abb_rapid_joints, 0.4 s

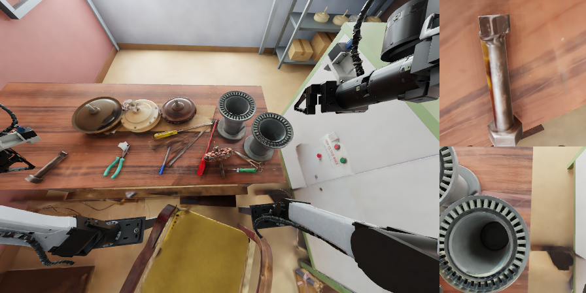R joints -13 78 99 -84 -7 -11, 279 -353 316, 46 1 -89, 0 -100 -2, 93. L joints 50 120 102 -74 0 84, 257 614 99, -2 -1 -100, -57 -82 2, 54. Camera 53 -57 588, 41 -8 -91, -9 -99 5
T_ROB_R: MoveAbsJ [-12.7,78.3,99.0,-84.0,-6.7,-11.2], vmax, fine, tool0;
T_ROB_R: g_MoveTo 93.2;
T_ROB_L: MoveAbsJ [49.8,120.1,102.4,-73.5,-0.3,84.4], vmax, fine, tool0;
T_ROB_L: g_MoveTo 54.1;

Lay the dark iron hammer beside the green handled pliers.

T_ROB_L: MoveAbsJ [51.0,124.5,97.4,-61.6,-0.1,81.7], vmax, fine, tool0;
T_ROB_L: g_MoveTo 46.5;
